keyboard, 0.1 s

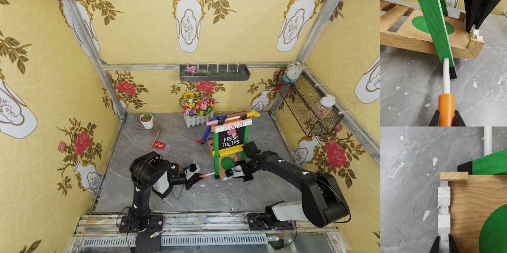R 227 825 351, -44 90 3, -25 -16 96, 10. L 45 846 356, 93 30 22, 26 -8 -96, 16. Camera 889, -1 76 65, 100 1 0

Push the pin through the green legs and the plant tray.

R> x2 L> i1 x15
